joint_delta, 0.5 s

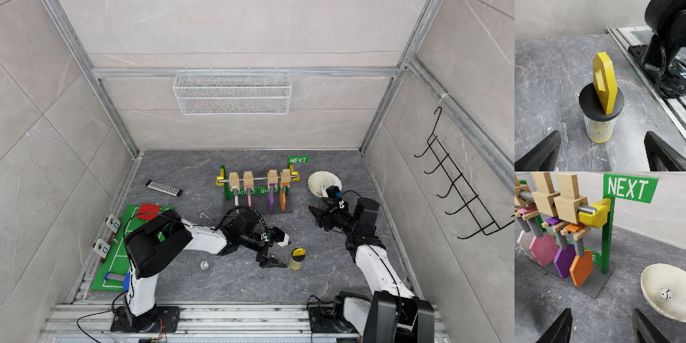R joints -11 62 25 9 -43 -20, 324 -252 168, 77 54 -34, 58 -81 1, 58. L joints -53 115 53 29 46 24, 185 -137 77, -22 -90 -37, -97 23 2, 79. Camera -128 -44 890, 64 0 -77, 0 -100 0

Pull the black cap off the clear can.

R500500500500500500501 L480517504549470473501
